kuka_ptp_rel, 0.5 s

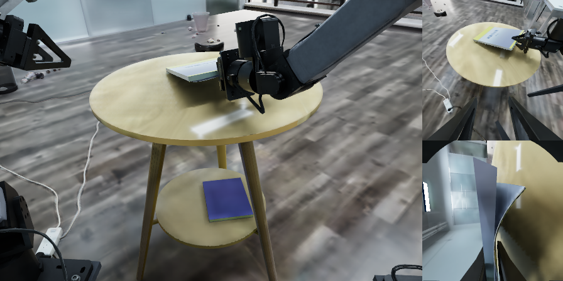R joints 43 109 64 33 18 90, 436 28 62, 89 40 -23, -18 -15 -97, 16. L joints 30 54 62 -65 49 45, 236 305 152, 68 -47 -56, -53 -85 8, 55. Camera -240 -1 290, 85 8 -52, 7 -100 -3

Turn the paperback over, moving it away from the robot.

R: PTP_REL {A1 -0.06, A2 -0.09, A3 -0.11, A4 0.46, A5 -0.14, A6 -0.22}
R: GRIP(0.0)
L: GRIP(55.5)
